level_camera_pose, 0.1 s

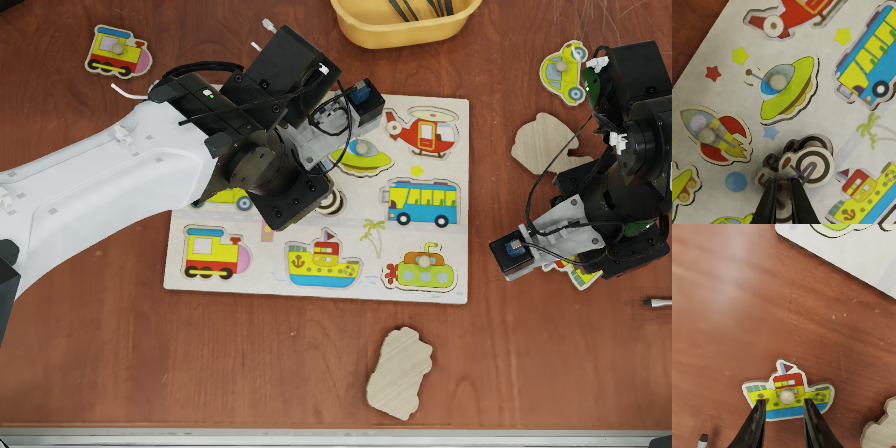R 242 821 232, -10 99 -8, -38 3 92, 29. L -26 813 296, 26 95 18, 56 1 -83, 11. Camera 850, 1 96 30, 100 -1 0
R560705308490599492462503592029 L494703324526595518556501417011

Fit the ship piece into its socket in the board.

R560704308489599494461501592030 L495704324527595518556500417000
